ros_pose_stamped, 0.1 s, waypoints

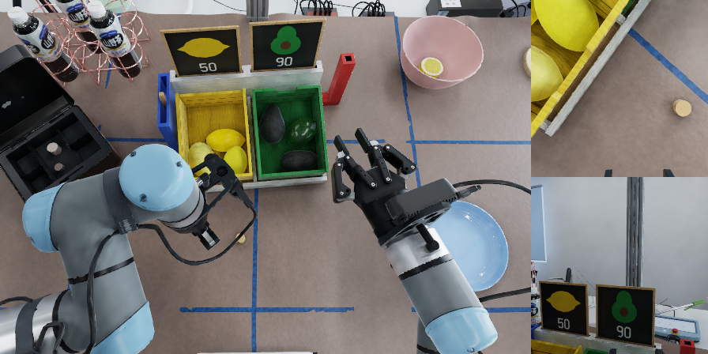R 467 -160 280, 93 35 -13, 35 -94 -3, 36. L 364 112 101, 1 0 -100, -76 -65 -1, 46. Camera 229 -12 786, 33 -2 -95, -1 -100 2
right_pose: {position: {x: 0.4665, y: -0.1602, z: 0.2803}, orientation: {x: -0.740, y: -0.124, z: -0.649, w: 0.126}}
right_gripper: {position: 0.0363}
left_pose: {position: {x: 0.3637, y: 0.1116, z: 0.1008}, orientation: {x: -0.908, y: 0.418, z: -0.002, w: 0.004}}
left_gripper: {position: 0.0464}

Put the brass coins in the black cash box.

right_pose: {position: {x: 0.4732, y: -0.1767, z: 0.2918}, orientation: {x: -0.712, y: -0.134, z: -0.677, w: 0.127}}
right_gripper: {position: 0.0369}
left_pose: {position: {x: 0.3345, y: 0.0525, z: 0.0774}, orientation: {x: -0.909, y: 0.418, z: -0.002, w: 0.003}}
left_gripper: {position: 0.0463}
